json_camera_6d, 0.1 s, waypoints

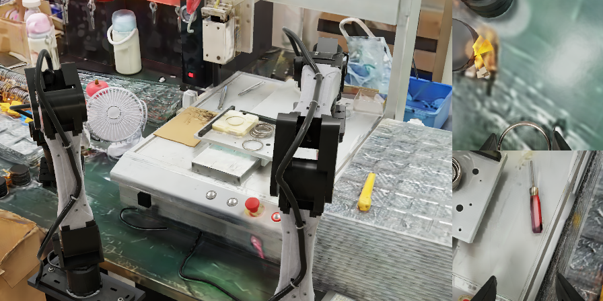R 181 -20 1390, 6 49 87, 99 7 -10, 52. L -381 91 1643, -5 58 81, 100 -3 8, 46. Camera 955, 0 -85 -52
{"right": {"position": [0.181, -0.020, 1.390], "rotation": [0.110, -0.870, 0.481, 0.992, 0.068, -0.104], "gripper": 0.052}, "left": {"position": [-0.381, 0.091, 1.643], "rotation": [-0.069, -0.816, 0.574, 0.996, -0.028, 0.080], "gripper": 0.046}}

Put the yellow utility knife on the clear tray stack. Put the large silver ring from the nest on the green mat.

{"right": {"position": [0.136, -0.029, 1.414], "rotation": [0.106, -0.866, 0.489, 0.992, 0.060, -0.109], "gripper": 0.055}, "left": {"position": [-0.377, 0.106, 1.643], "rotation": [-0.069, -0.811, 0.580, 0.997, -0.040, 0.063], "gripper": 0.064}}
